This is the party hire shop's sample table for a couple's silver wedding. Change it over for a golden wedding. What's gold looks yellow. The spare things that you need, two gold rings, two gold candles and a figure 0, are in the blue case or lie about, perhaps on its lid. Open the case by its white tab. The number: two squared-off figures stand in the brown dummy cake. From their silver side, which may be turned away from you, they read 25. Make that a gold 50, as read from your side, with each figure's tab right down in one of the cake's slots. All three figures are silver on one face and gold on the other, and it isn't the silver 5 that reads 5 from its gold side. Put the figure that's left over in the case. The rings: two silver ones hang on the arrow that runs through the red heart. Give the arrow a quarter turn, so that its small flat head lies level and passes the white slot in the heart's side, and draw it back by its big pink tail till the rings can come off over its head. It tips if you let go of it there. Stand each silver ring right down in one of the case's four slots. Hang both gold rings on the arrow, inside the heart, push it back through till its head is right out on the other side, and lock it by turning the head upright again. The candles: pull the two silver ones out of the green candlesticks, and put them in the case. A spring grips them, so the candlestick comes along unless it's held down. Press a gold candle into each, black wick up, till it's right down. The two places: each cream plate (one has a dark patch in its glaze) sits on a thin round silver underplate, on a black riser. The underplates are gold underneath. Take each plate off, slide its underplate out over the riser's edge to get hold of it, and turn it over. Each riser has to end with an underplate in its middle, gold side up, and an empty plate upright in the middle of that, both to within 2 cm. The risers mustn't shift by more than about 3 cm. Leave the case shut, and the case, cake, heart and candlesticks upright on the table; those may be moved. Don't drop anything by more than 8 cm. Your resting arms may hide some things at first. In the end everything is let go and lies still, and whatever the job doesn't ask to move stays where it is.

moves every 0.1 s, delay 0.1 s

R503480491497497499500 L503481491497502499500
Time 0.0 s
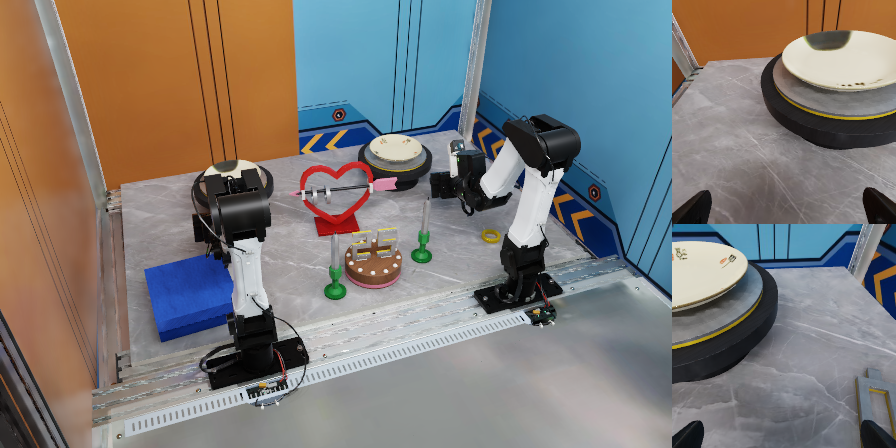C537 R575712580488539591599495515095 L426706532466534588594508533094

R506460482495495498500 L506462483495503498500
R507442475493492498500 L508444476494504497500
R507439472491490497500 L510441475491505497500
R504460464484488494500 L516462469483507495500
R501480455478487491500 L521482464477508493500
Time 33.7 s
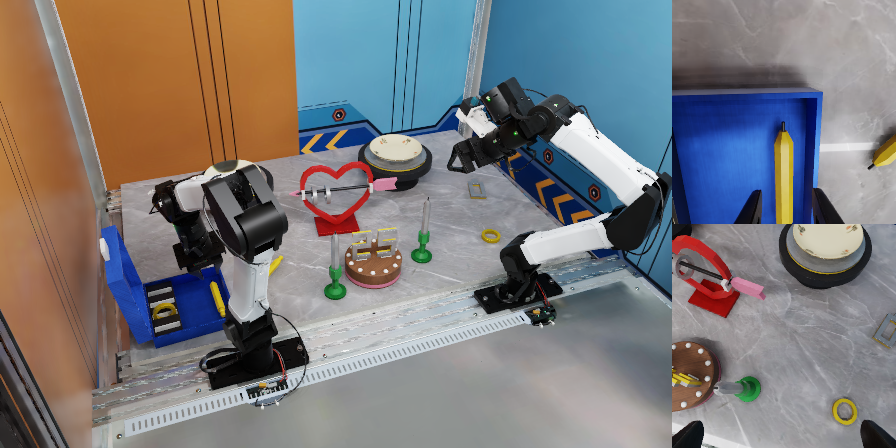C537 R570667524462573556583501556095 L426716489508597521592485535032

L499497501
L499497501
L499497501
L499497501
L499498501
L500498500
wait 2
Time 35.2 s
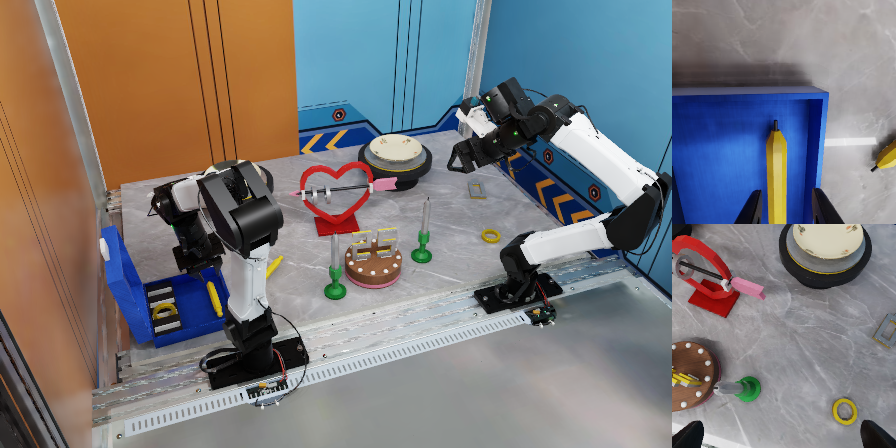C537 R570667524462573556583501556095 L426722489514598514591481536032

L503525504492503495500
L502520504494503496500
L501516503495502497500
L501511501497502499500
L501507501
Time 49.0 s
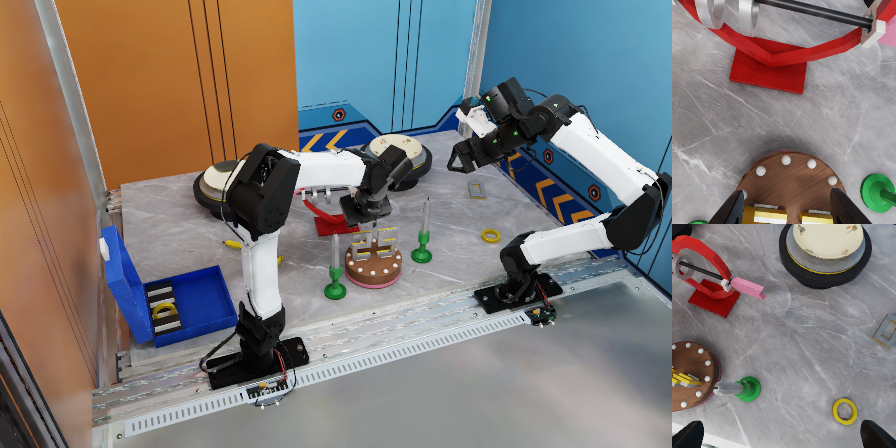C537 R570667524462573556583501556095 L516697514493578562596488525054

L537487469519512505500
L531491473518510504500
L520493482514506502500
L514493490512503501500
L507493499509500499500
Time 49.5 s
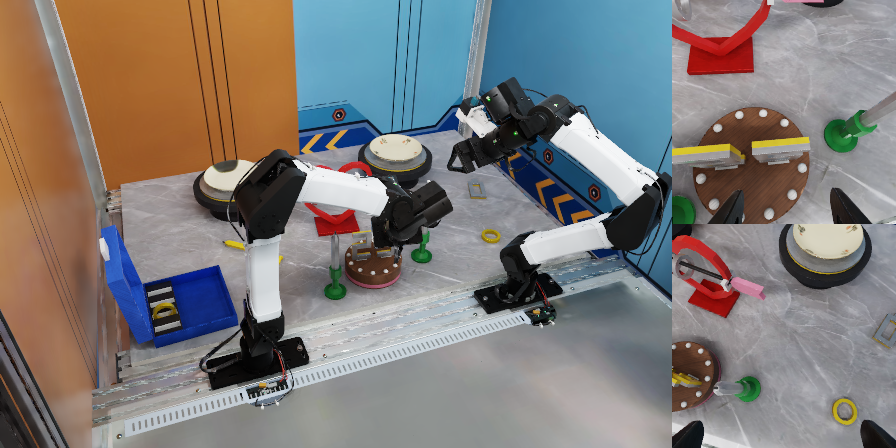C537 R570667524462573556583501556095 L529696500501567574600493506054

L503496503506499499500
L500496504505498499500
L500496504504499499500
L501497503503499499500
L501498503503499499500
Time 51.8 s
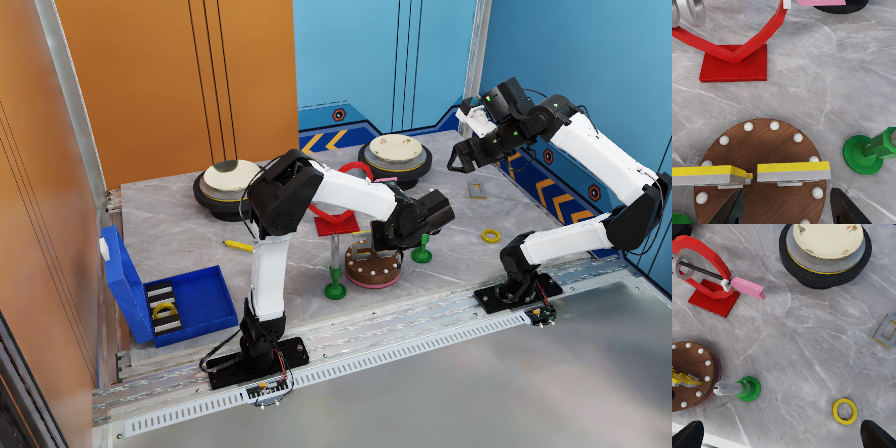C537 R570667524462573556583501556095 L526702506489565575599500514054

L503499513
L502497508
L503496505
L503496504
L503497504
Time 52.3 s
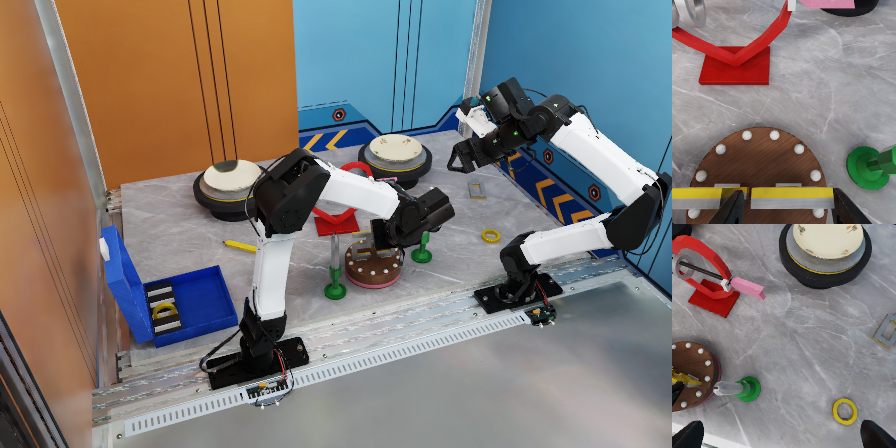C537 R570667524462573556583501556095 L526703509488565575599500516054

L503497504
L503497504
L502496503
L502496503
L502496503
L502496503
L502496503
L503497503
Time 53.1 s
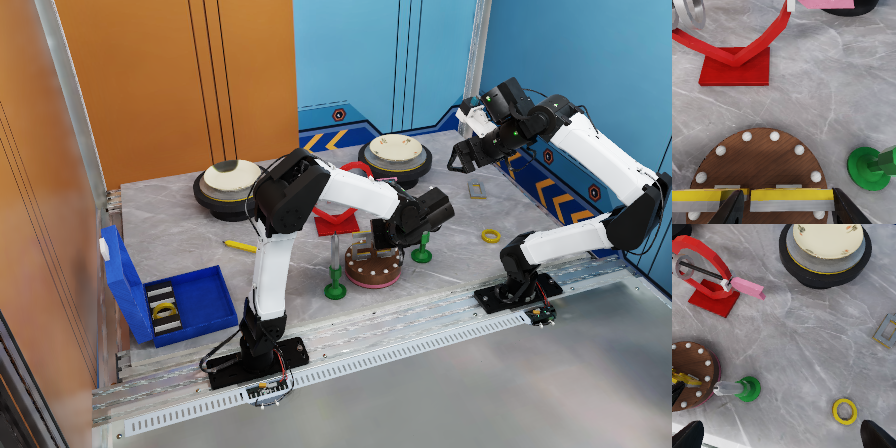C537 R570667524462573556583501556095 L526703509488565575599500516054

L503497501
L502499500
hold
hold
L501500500499500500460
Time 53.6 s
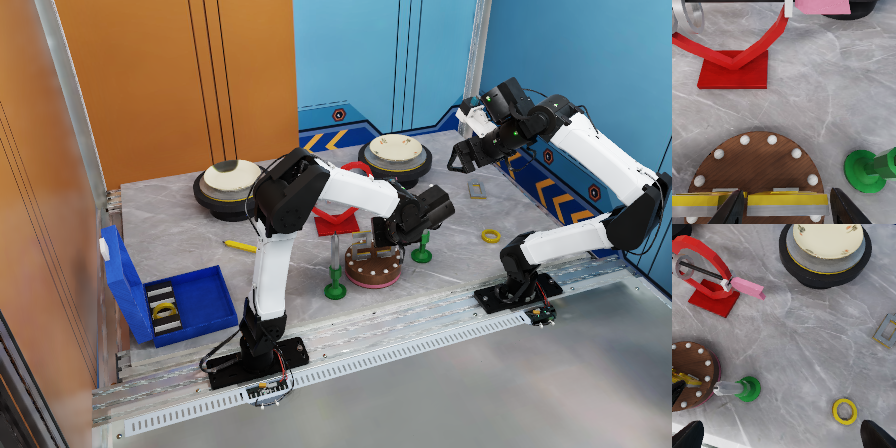C537 R570667524462573556583501556095 L527702510488564576599500516054

L501500500499500500460
L501500500499500500460
L500501499499500500460
L500500499499500500460
L500486499
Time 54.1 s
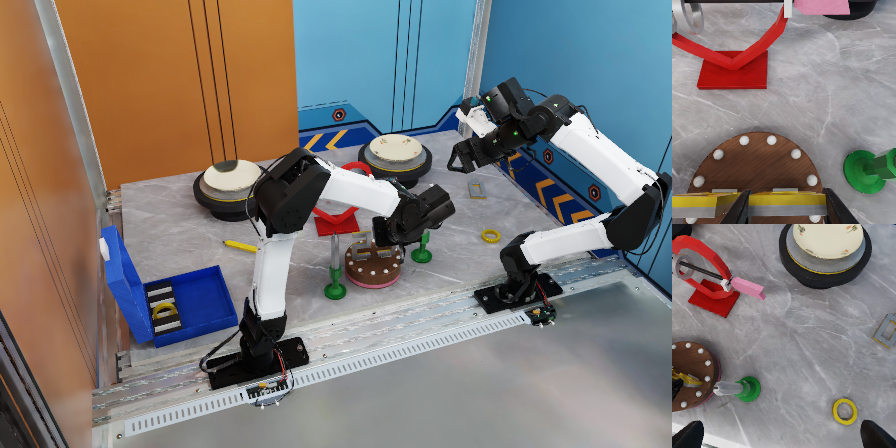C537 R570667524462573556583501556095 L527702510488564575599500516044

L500470499
L500470499
L499476499
L502468506
L507454515498499500490
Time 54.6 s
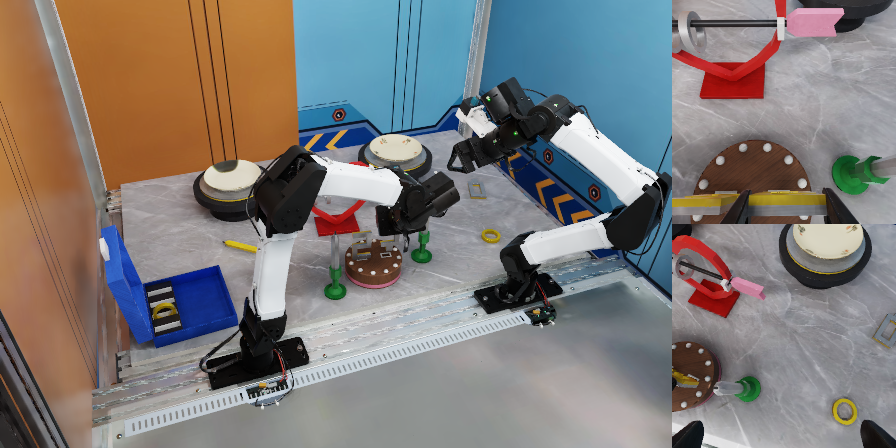C537 R570667524462573556583501556095 L528694511488565575599500516044

L492443516494499498490
L470449508489499500490
L441473490483500503490
L429482477481501501490
L425488468481502498490
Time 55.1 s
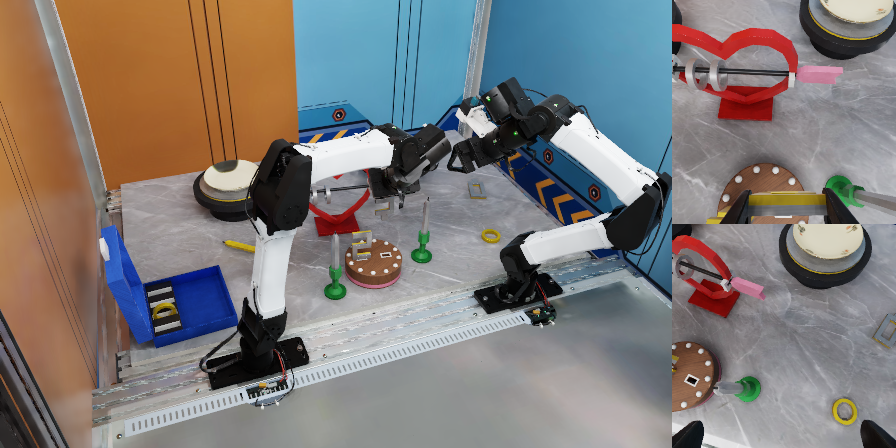C537 R570667524462573556583501556095 L518675517487572568598497521044

L426496465481502497490
L429508465481502497490
L433516466480503496490
L436520466479503496490
L439519467480504495490
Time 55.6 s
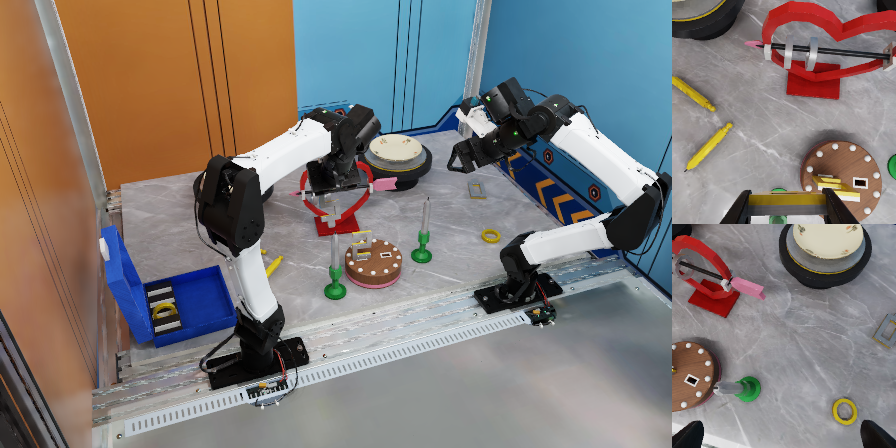C537 R570667524462573556583501556095 L486675508487585551596498527044

L441521467480505494490
L443524467479506493490
L445526468479507492490
L448527469479508492490
L450530471479509491490
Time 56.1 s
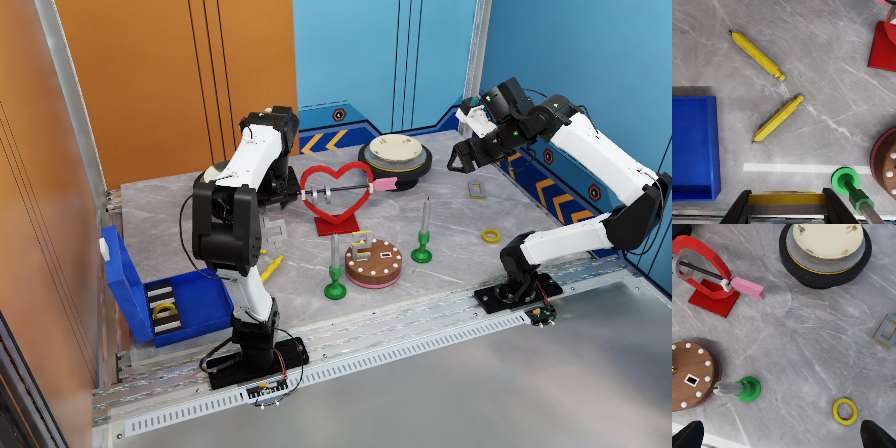C537 R570667524462573556583501556095 L456683500490596527594500535044

L452531473479509490490
L453535476477509489490
L453537478477508488490
L454538481477507488490
L453535485478506489490
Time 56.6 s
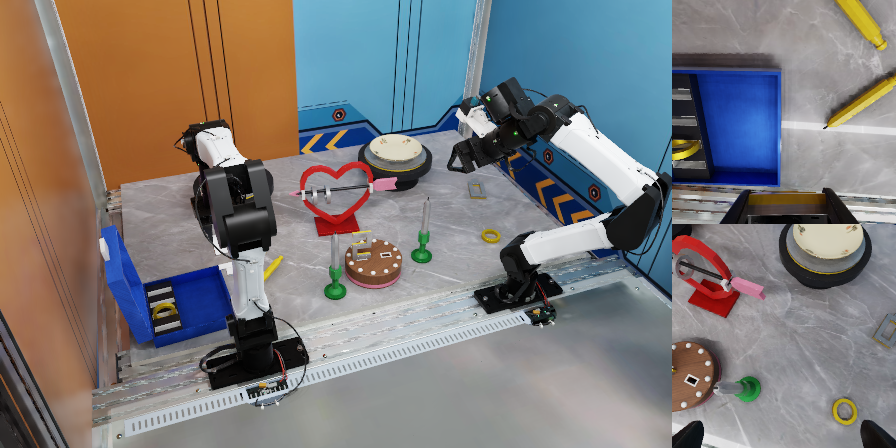C537 R570667524462573556583501556095 L430697492500600496593502537044

L453533490478505489490
L453533491477504490490
L465529490481503492490
L479524489484503493490
L494517490490503495490
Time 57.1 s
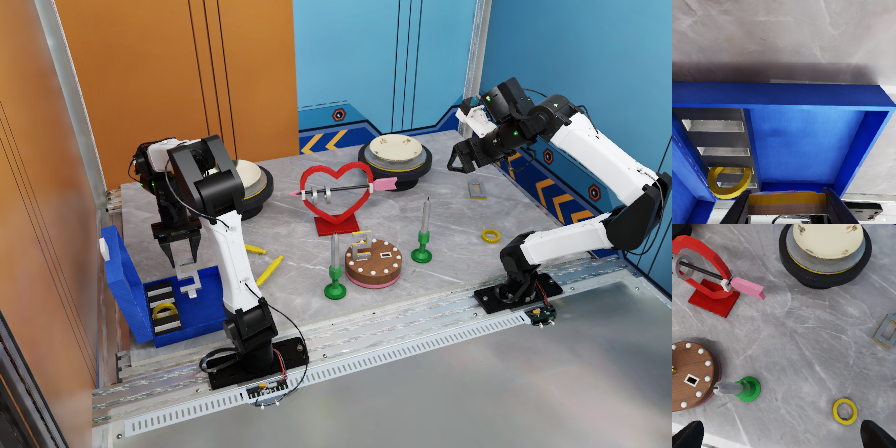C537 R570667524462573556583501556095 L410714491510595469593502536044

L501514493494502497490
L505517493497501497490
L507522493497500498490
L508522492497500497490
L507519493497499497490
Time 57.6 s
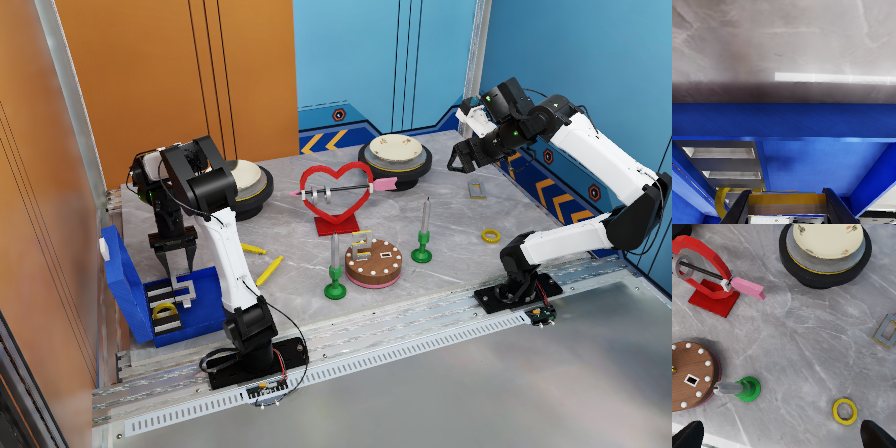C537 R570667524462573556583501556095 L409720490509594467594502534044

L507512495498499497490
L507511495498499497490
L507511495498499497490
L507511495498499497490
L507511495498499497490
L507511495498499497490
L507511495498499497490
L507511495498499497490
R482508493494503499500 L507511495498499497517
R464515487488506498500 L507511495498499497517
R450522483482510496494 L507511495498499497516
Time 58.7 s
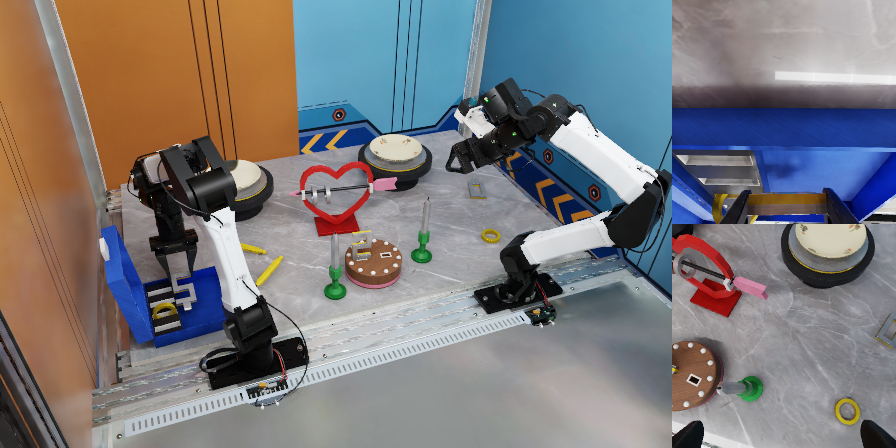C537 R564668521460576551580502559095 L409721490509594467594502534059

R450523486480517496494 L506505495498499497500
R452521487480521497483 L503489501503500501500
R452519484481521498486 L501477506507500505500
R452518482480520499479 L500473507508501506500
R449520480479518498486 L500470508509501506500
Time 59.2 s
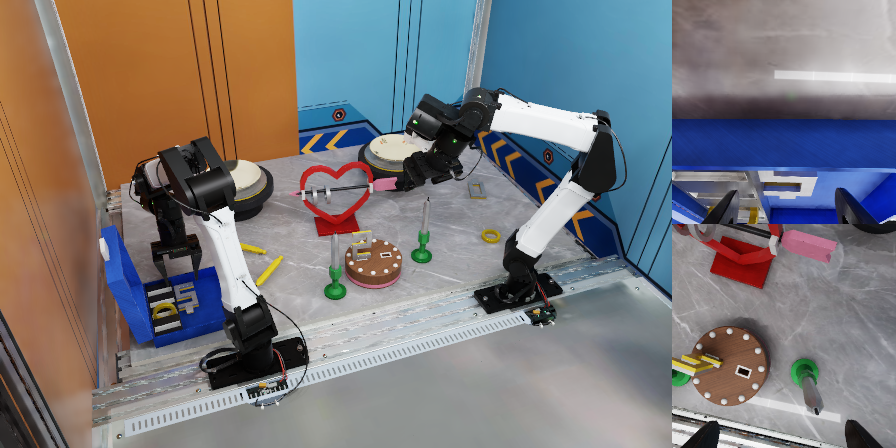C537 R537680515475592532590509543066 L409720490508595469594503534060

R448523477477516497485 L500474506507501505500
R447523474476515496492 L501480505506501503500
R453522474477513496500 L501483504504500503500
R459519475479512496500 L502484504504500502500
R473515479483509496500 L502485504504500502500
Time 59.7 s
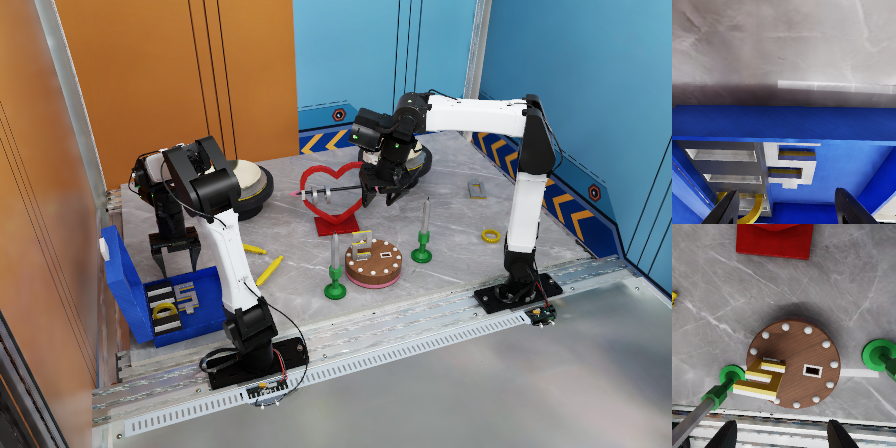C537 R516688510480597513595516526055 L409718491506596472594504534060

R483510482487507496500 L502485504504501502500
R496506486491505496500 L502485504504501502500
R502503490494503496500 L502485504504501502500
R505502492496501496500 L502485504504500502500
R505502493497501496500 L502485504503500502500
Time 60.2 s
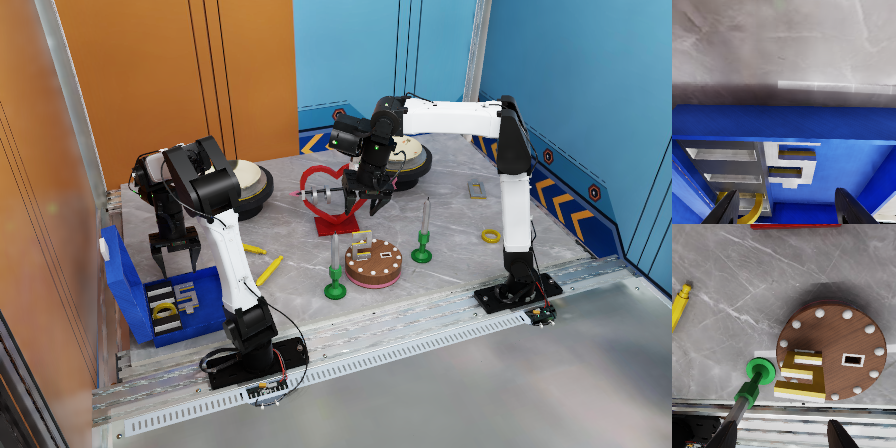C537 R510690507481598504596518519055 L409718491505596473594505534060

R505503494498500496500 L502487503503500502500
R506503495498500496500 L502490502
R506503495498500496500 L502491501
R506503495498500496500 L502491501
R506503495499500496500 L502491501
R506503495499500496500 L502491501
R506503495499500496500 L502491501
R506503496499500496500 L502492501
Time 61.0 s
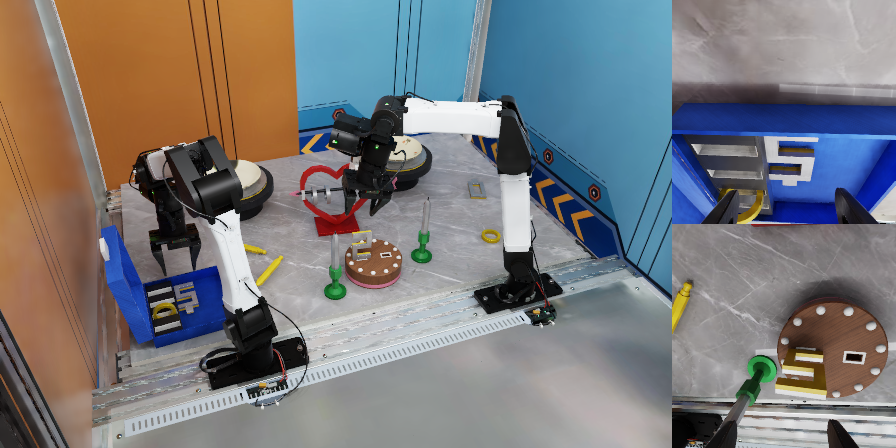C537 R510690507480598504596519519055 L409716492503597475594505534060

R506503496499500496500 L502494500
R505503496499500496500 L501497500
R504503497499500497500
R504503497499500497500
R504503497499500497500
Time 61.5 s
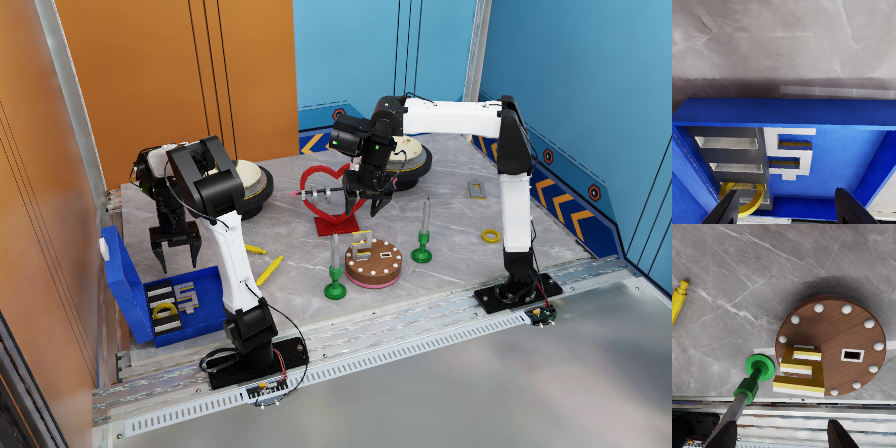C537 R510690506481598504597518519055 L409714492503597475594505533060

R504503497499500497500
R504503497499500497500
R504503497499500497500
R503502498499500497500
R502502499
hold
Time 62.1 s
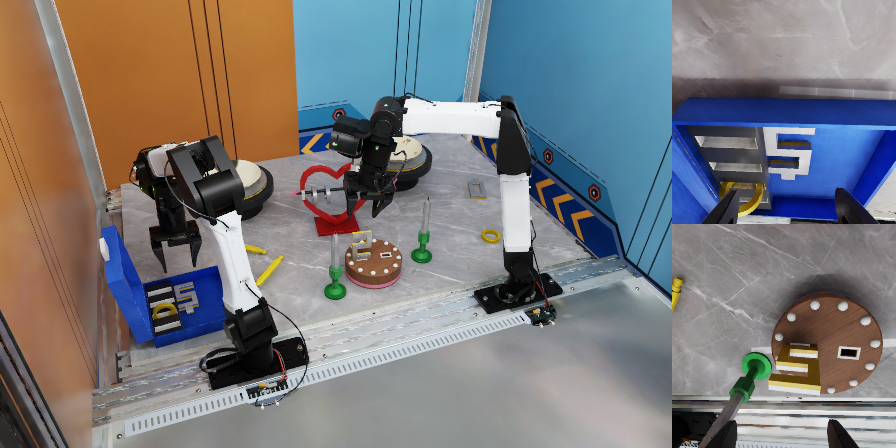C537 R511691506484599503597515519055 L409714492503597475594505534060

hold
hold
hold
hold
hold
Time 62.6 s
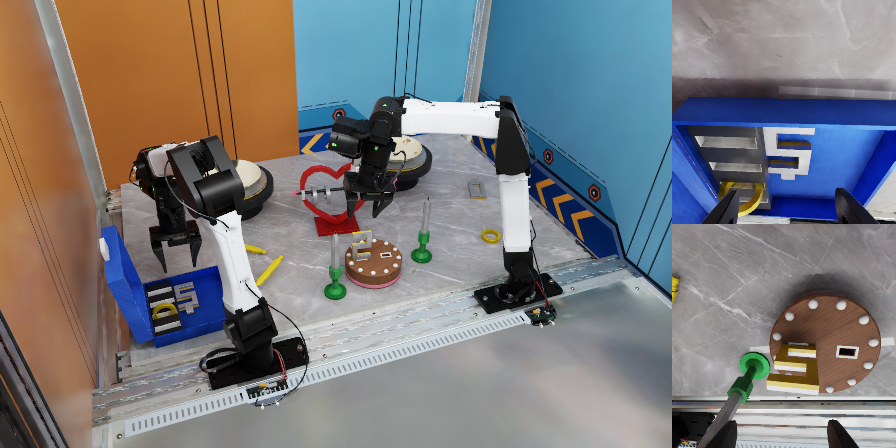C537 R511690506484599503597515519055 L409714492503597475594505534060

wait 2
R501508499499500498500
R502516497499500495500
R502524497498500493500
R503530497498500491500
R504531497498500490500
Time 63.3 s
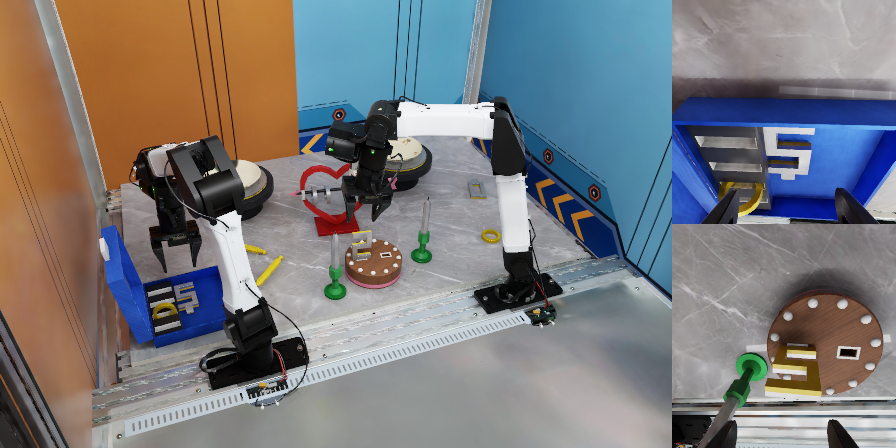C537 R511695505489599501598510519055 L409714492503597475594505534060

R504530498498500491500
R503523498499500493500
R504518499499500495500
R503512499500500497500
R503508499
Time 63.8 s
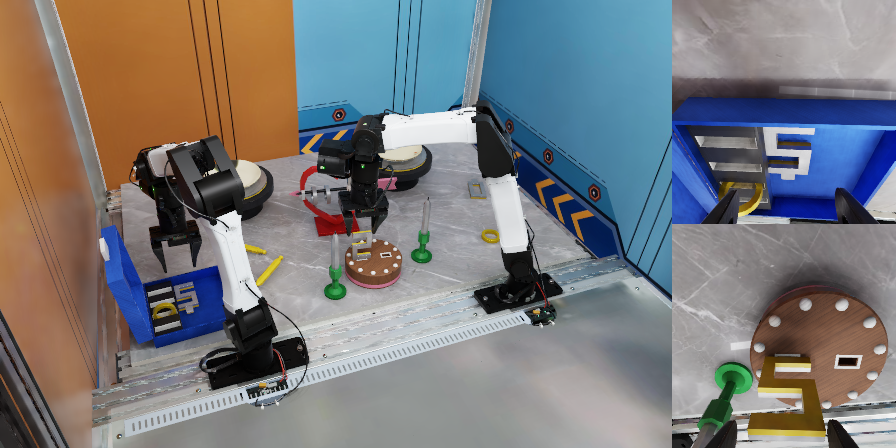C537 R512702505497600499598503518055 L409714492503597475594505534060

R503507499
R503507500
R503507500
R503507500
R503507500
R503507500
R503505500
R502503500
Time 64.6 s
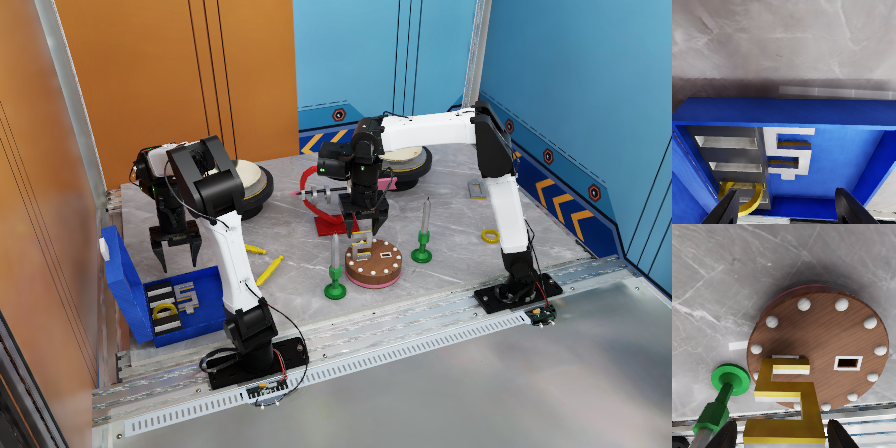C537 R512704504499600499598502518055 L409714492503597475594505534060

hold
hold
hold
R501500500500500499460
R500500500500500500460
R500500500500500500460
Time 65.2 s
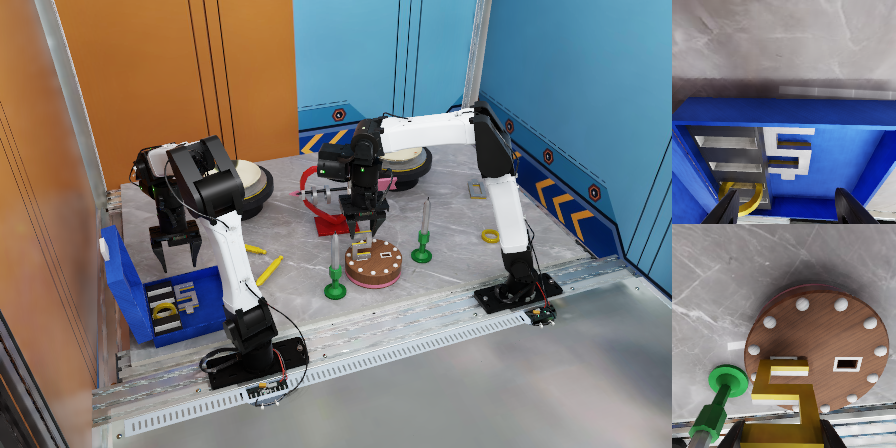C537 R512704504499600499598502518044 L409714492503597475594505534060

R500500500500500500460
R500500500500500500460
R501485500
R501470500
R501468500
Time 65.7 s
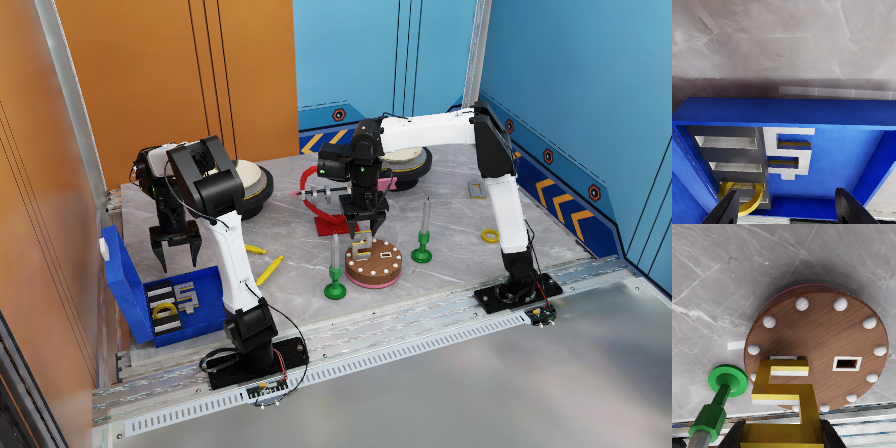C537 R512702504499600499598501518044 L409714492503597475594505534060

R502473500
R505485500501484498490
R507490501503467497490
R504491502504451497490
R502491503505442498490
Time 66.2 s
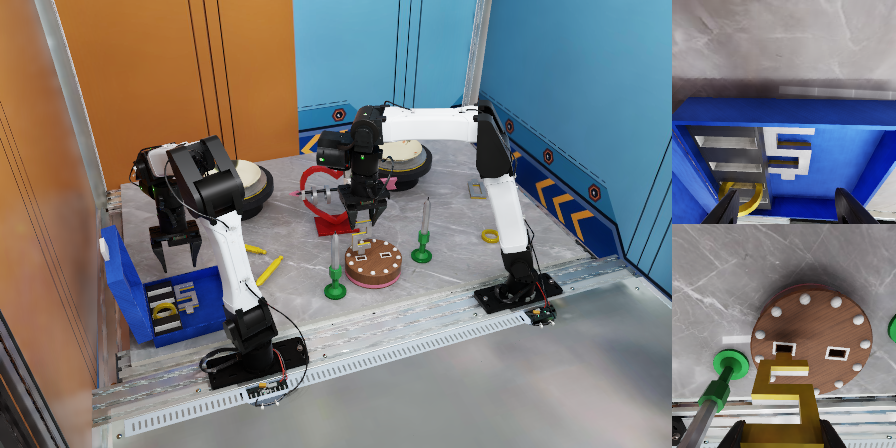C537 R513697504500600499592501538044 L409714492503597475594505534060

R501490504506437499490
R500491505507434499490
R500491504507433499490
R500490504507433500490
R500490504506433500490
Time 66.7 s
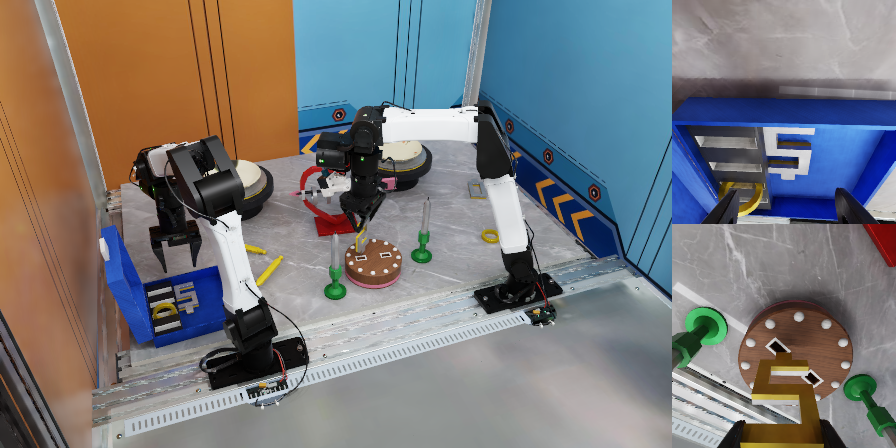C537 R514697504502600504542496591044 L409714492503597475594505534060

R500489504506433501490
R500486503506433502490
R499484503506434503490
R498483502505434504490
R498484502505434504490
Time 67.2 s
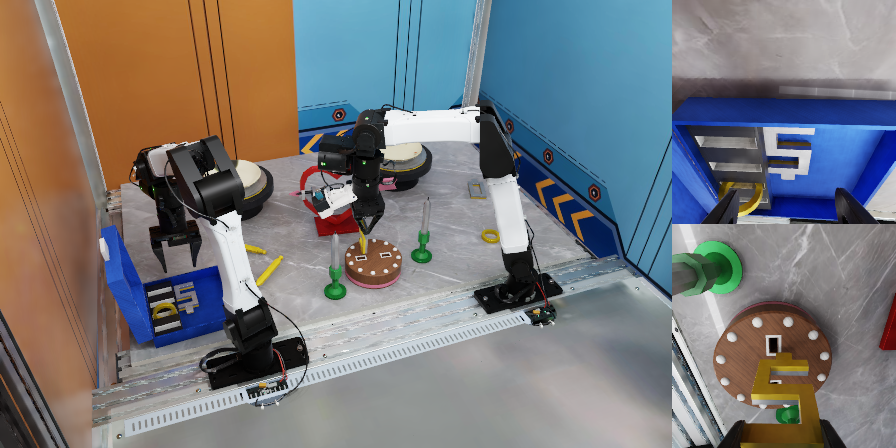C537 R515698506500600508466493594044 L409714492503597475594505534060

R498485501505434503490
R498485502505434503490
R498485502505435503490
R499485502504435503490
R499485501504435503490
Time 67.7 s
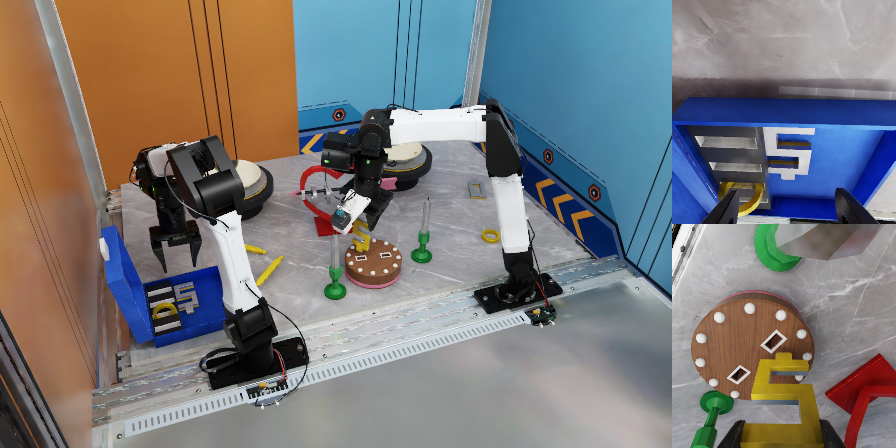C537 R515697507496599510410492544044 L409714492503597475594505534060

R499485500503435503490
R501491498501450502490
R502496495499465500490
R503497495498478500490
R503496495498486501490
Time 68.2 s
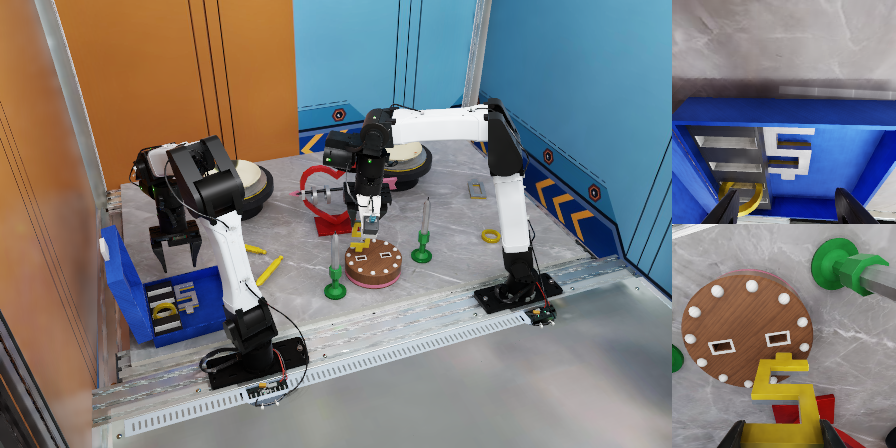C537 R515698508493599508401494489044 L409714492503597475594505534060

R503496496498491501490
R502495497498495501490
R501493498498497502490
R501493498498497502490
R501493498498498502490
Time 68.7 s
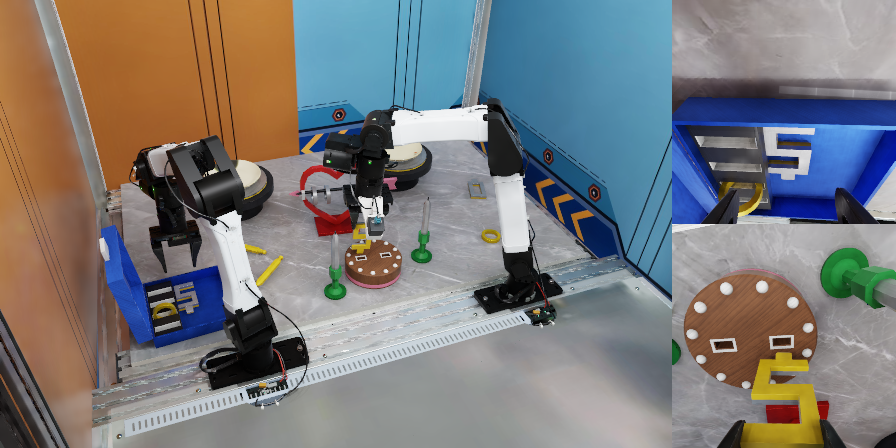C537 R515698508494600508401495485044 L409714492503597475594505534060

R501493498498498502490
R501493498498498502490
R501493498498498502490
R501493498498498502490
R501493498498498502490
R501493498498498502490
R501493499498498502490
R501493499
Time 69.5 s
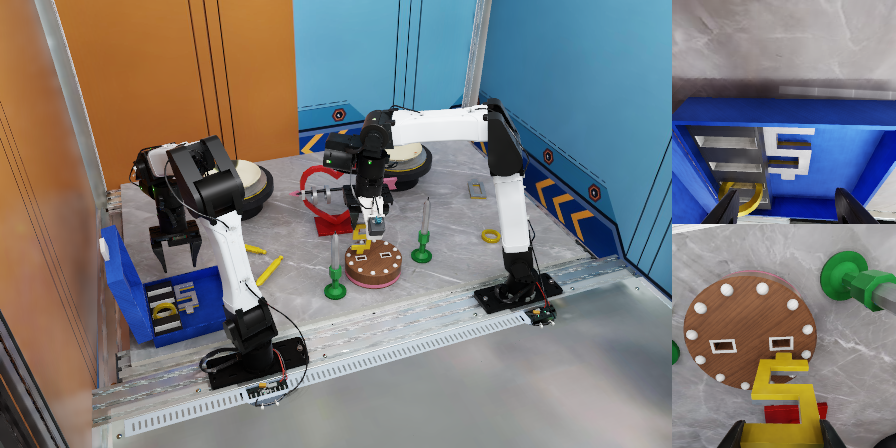C537 R515698507494600506402495483044 L409714492503597475594505534060

R501493499
R501493499
R501493500
R501493500
R501493500
R501493500
R501493500
R501493500
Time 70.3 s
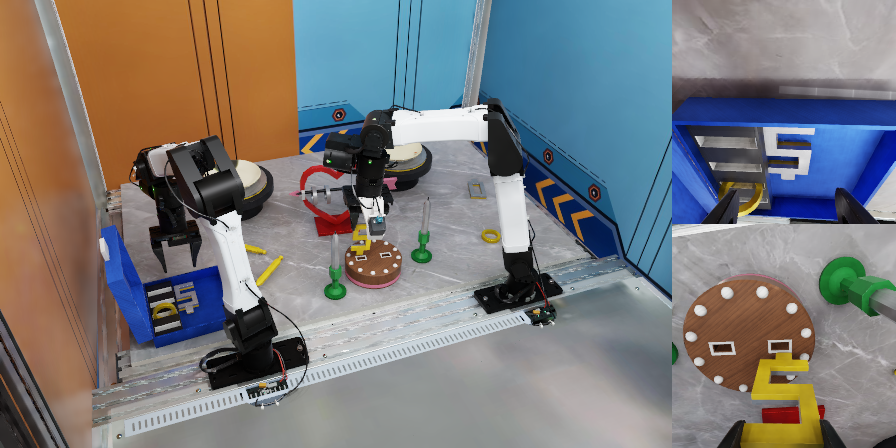C537 R515698507493600506402494482044 L409714492503597475594505534060

R501495500
R501497501
R500498501
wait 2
R502501498499500499490
R503504496499499498490
R503505496
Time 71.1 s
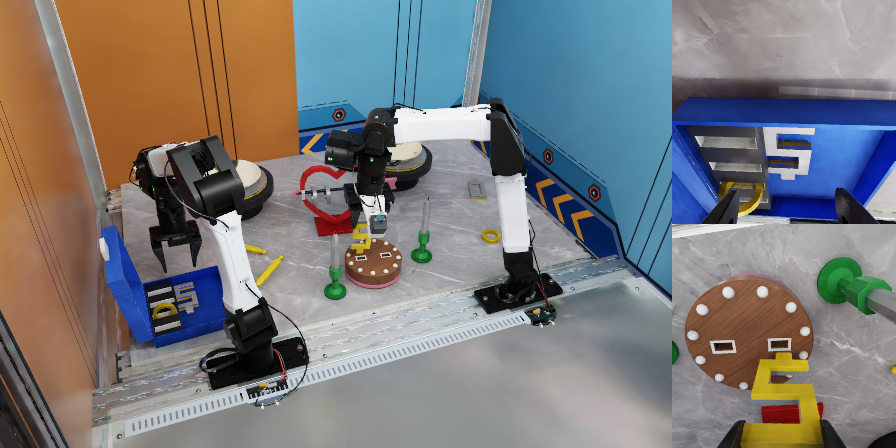C537 R515697506492600505402493482044 L409714492503597475594505534060

R502506497
R502510499499500496490
R501514499499500495490
R500517499499500494490
R499520499499500493490
R499521500499500493490
R499520500499500493490
R498519500499500494490
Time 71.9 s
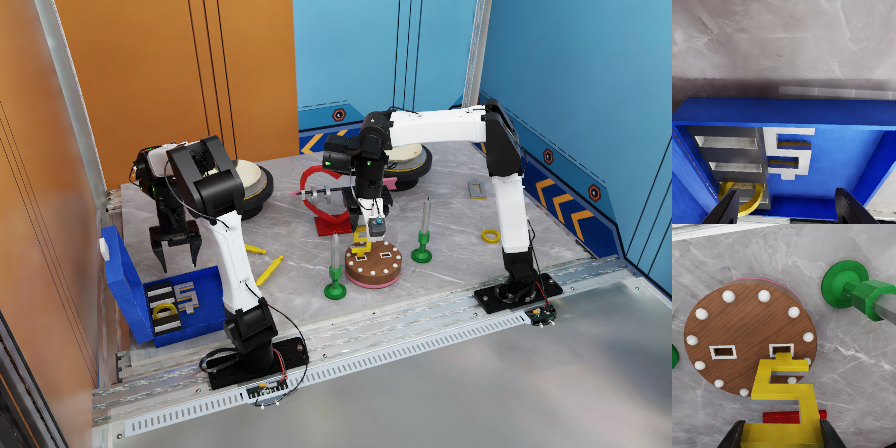C537 R515700506496600504402496482044 L409714492503597475594505534060

R498518500499500494490
R498516501500500495490
R498513501500500496490
R498510501500500497490
R498510501
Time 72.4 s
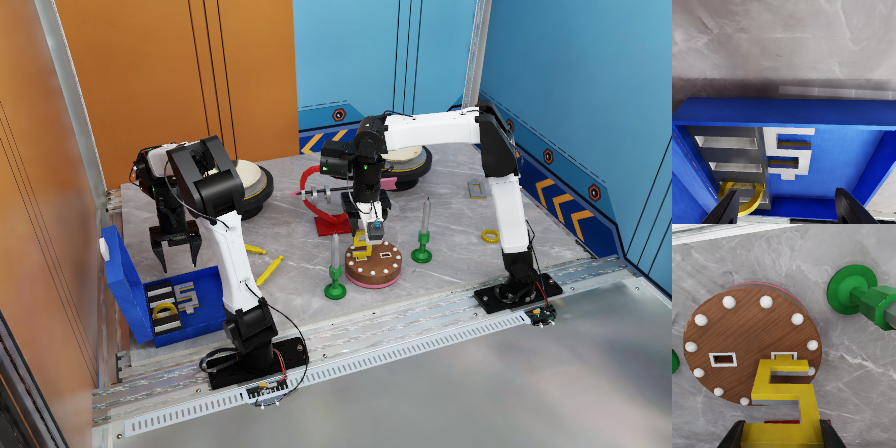C537 R515702506498600503402499482044 L409714492503597475594505534060

R498510501
R498509501
R498509501
R498510501
R498510501
R498510501
R498510500
R498510500
R498508501
R498506501
R498506501
R499506501
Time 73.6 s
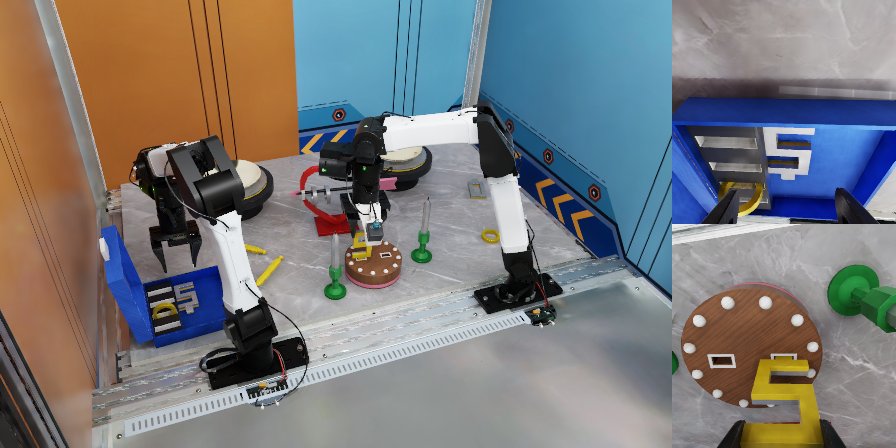C537 R515703506499600503402499482044 L409714492503597475594505534060

R499507501
R499507501
R499507501
R499507501
R499507500
R499506500
R499503501
R499502501
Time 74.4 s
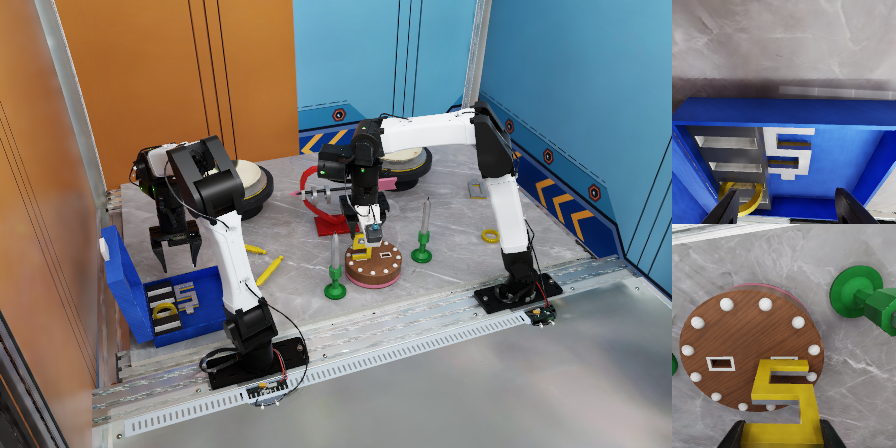C537 R515704506500600503402501482044 L409714492503597475594505534060

R499502501
R499502501501500499518
R499502501501500499518
R500502501501500500516
hold
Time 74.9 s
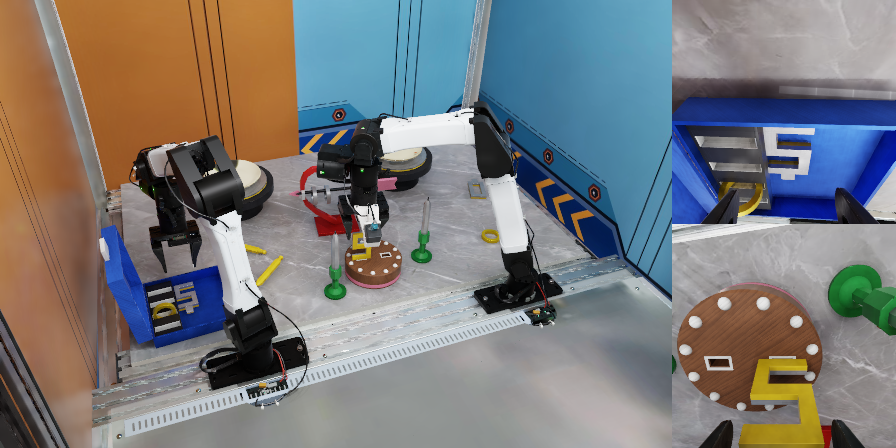C537 R514704506500600503402501482060 L409714492503597475594505534060

hold
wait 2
R502502500
R502484500502500505500
R501466500503500510500
R516459515502517511500
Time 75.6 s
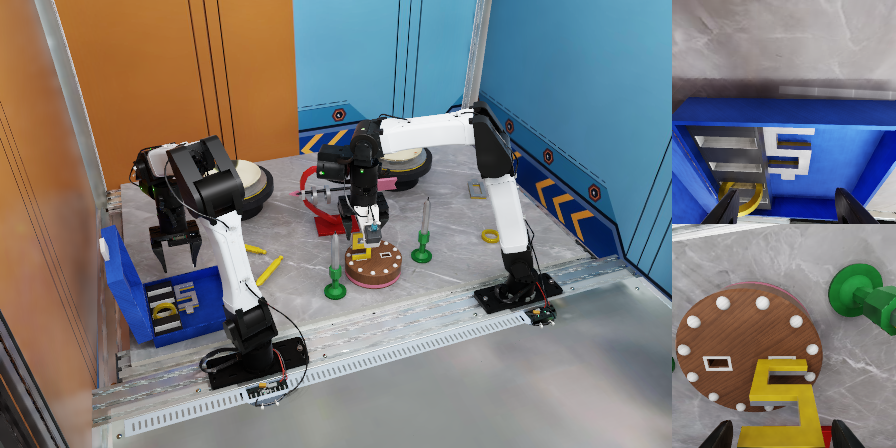C537 R514701507496600504402497483060 L409714492503597475594505534060

R531458530501533509500
R546469543499549505500
R554483549497557501500
R556495547495560500500
R555499545495561500500
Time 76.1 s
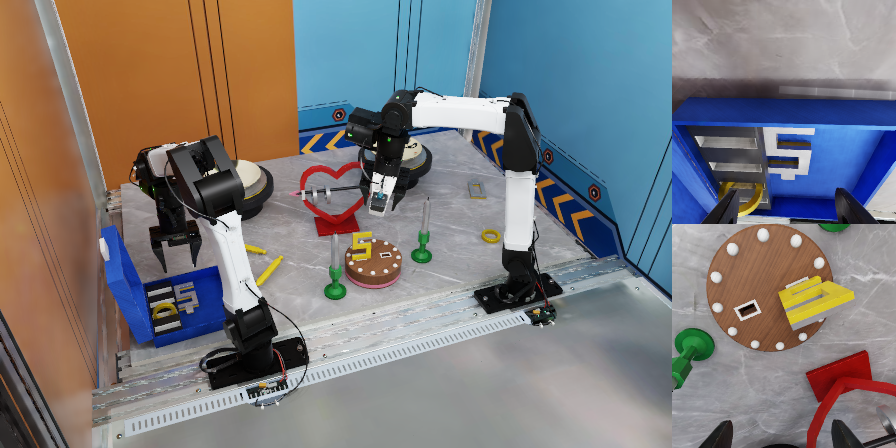C537 R529692522492599508406490534060 L409714492503597475594505534060

R554502545496562502500
R552504545497562503500
R550508545497562504500
R546510547498561505500
R543513547499560505500
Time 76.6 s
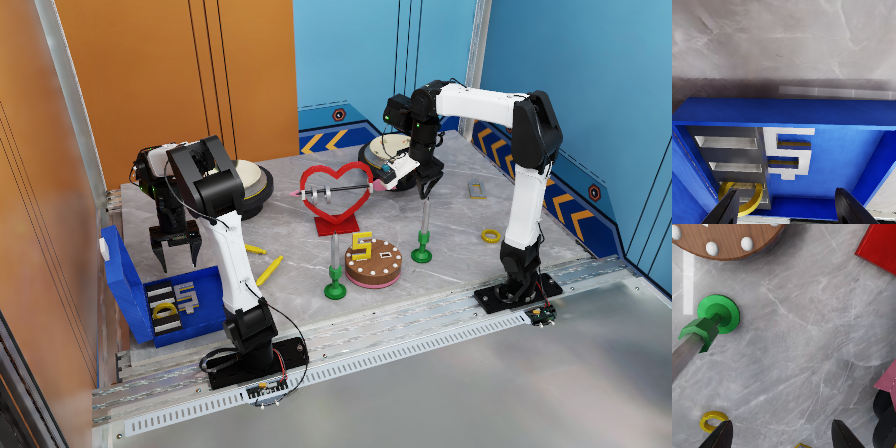C537 R555697542499600506466494594060 L409714492503597475594505534060

R541515547500559506500
R540518548500559506505
R540523549500559506505
R539526550499559506500
R539526550500559506500
